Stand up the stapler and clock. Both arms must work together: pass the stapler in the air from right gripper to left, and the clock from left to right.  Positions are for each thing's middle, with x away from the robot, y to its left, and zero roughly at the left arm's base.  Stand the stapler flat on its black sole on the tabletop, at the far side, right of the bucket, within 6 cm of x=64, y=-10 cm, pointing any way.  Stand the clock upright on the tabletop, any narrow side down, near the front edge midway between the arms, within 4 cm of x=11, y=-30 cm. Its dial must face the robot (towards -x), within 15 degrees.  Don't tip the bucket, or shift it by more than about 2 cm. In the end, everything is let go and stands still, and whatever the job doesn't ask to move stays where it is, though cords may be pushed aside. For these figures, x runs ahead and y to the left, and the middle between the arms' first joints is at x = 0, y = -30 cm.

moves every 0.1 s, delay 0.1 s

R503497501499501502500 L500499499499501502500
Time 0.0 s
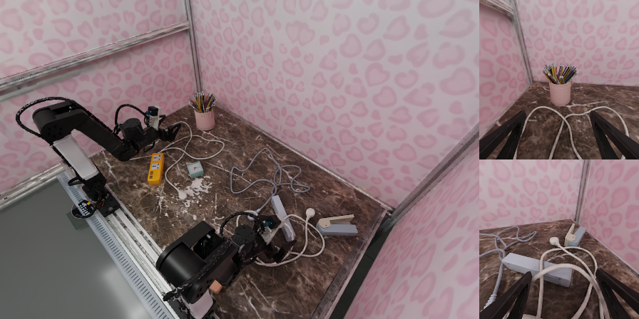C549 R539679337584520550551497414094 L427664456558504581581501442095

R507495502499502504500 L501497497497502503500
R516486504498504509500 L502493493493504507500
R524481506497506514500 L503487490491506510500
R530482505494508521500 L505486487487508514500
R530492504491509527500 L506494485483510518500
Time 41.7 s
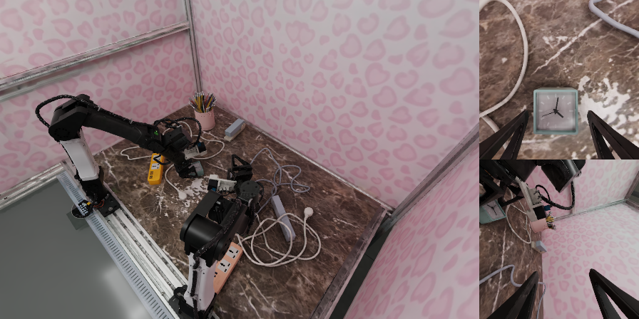C549 R493659391465493594523403502076 L450696412541589518541500409087

L505508504499500503500
L505508504499500503500
L504506504
L502504503
L502503503
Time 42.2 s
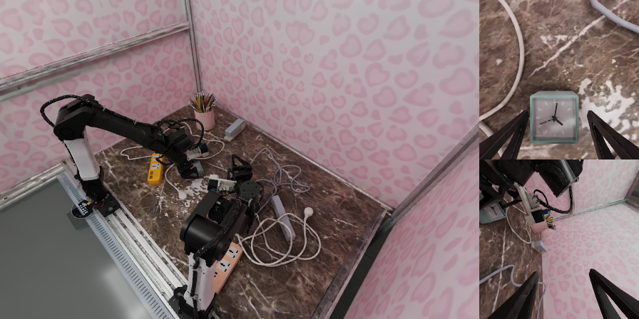C549 R493659391465494594523403502076 L451697412540590518540500409087

L502503503
L502503503
L501503503
L499503502
L497502502
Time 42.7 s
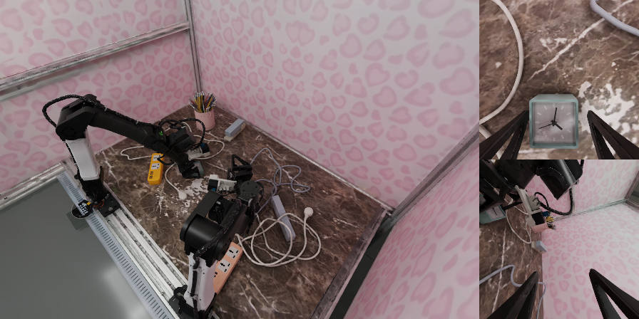C549 R493659391465494594523403502076 L453698413540590518540500408087

L498501501
L498501500
hold
hold
L500500500500500500460
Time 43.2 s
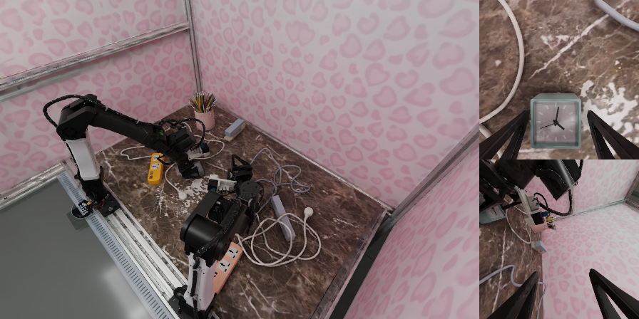C549 R493659391465494594523403502076 L452698413539591517541500409087

L500500500500500500460
L500500500500500500460
L500500500500500500460
L500500500500500500460
L500500500500500500460
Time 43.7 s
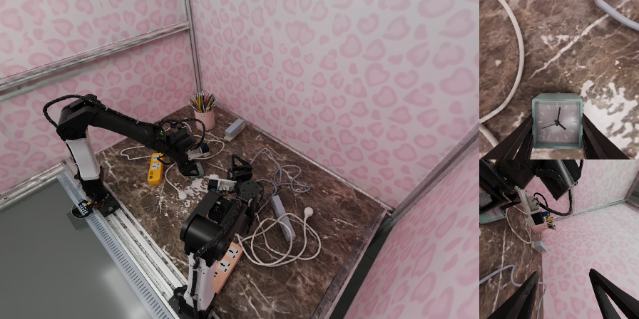C549 R493659391465494594523403502076 L452698413539591517541500409059

L498491498
L497482496
L494463493
L492445490
L493441491501499497490
L493448490
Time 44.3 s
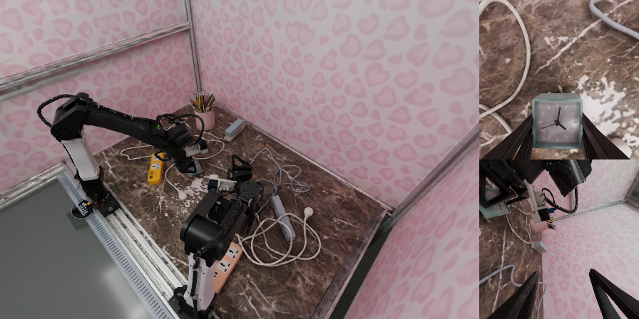C549 R493659391465494594523403502076 L450689412538591517541500409059

L491472491
L491489492
L494495495
L498493496
L500492497
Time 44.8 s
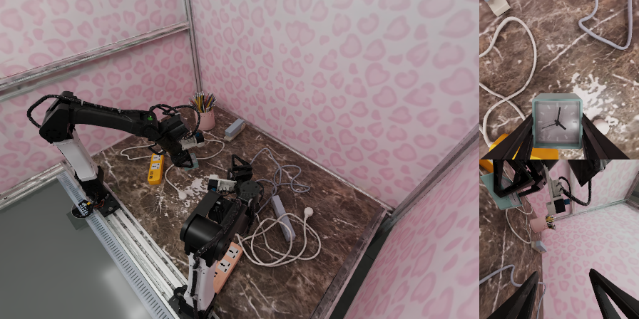C549 R493659391465494594523403502076 L448681411537591516541500409059

L501491497
L502491499
L502492500
L501495501
L501497501
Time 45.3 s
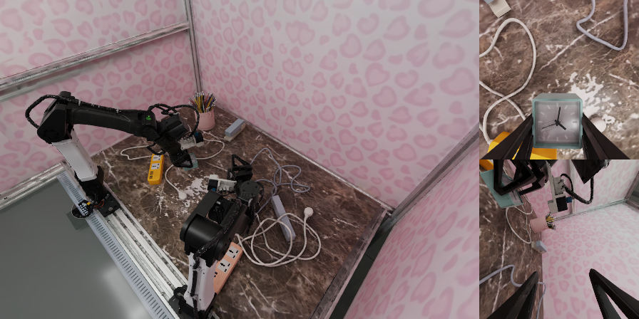C549 R493659391465494594523403502076 L448680410538591516541499409059

L501498501
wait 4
R499499500498500501500 L501497498501502498490
R498498499496500502500 L501494497503503497490
R495497498491501506500 L500489491506506493490
R492492496488501509500 L500487488509508491490
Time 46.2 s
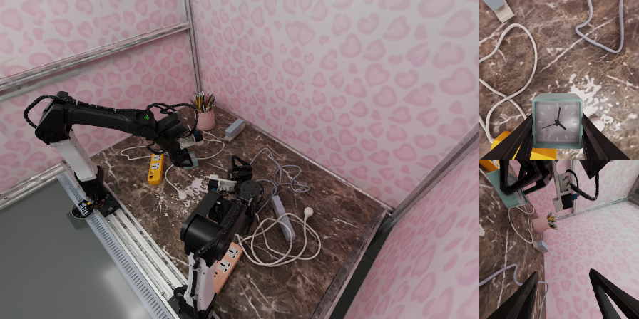C549 R493660391465496594525403505076 L449677409541590518541500409059

R488488494484502513500 L498490484512511489490
R486491494481502516500 L500491484515512487490
R486497494477503519500 L502492484516513486490
R487501495475504520500 L504490485517513485490
R487500496474504520500 L507487486518512484490
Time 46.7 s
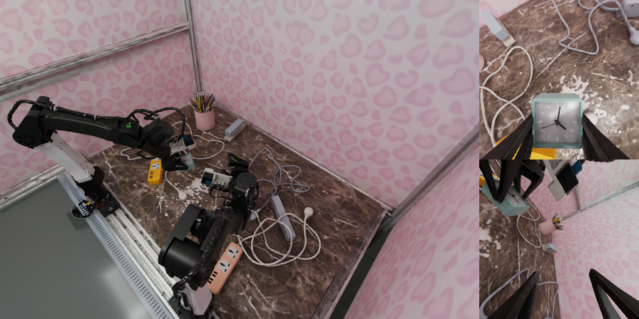C549 R488655389466508594538410522076 L447672401556579523528508404059

R487496496475504519500 L507485486518512483490
R487495494475504519500 L507483485518512482490
R487496492475504519500 L507482486518512482490
R486496491475504519500 L507481485518512482490
R485496491475504519500 L507480485518512482490
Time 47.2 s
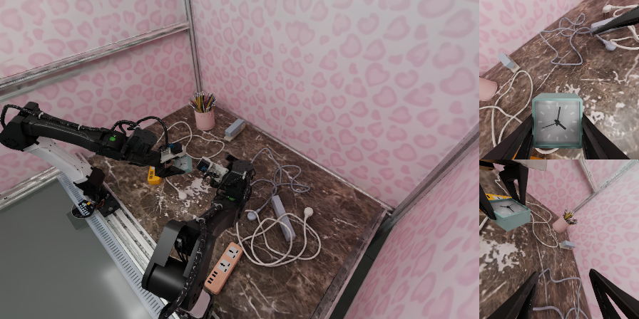C549 R483654388465528590557430544076 L447667393575561526514523404059

R484494490475504519500 L506479484518512482490
R483493490476503519500 L506479484518512481490
R483492488476503519500 L506479484517511482490
R482491488476503519500 L506479485516511483490
R482491487476503519500 L505482489513508486490
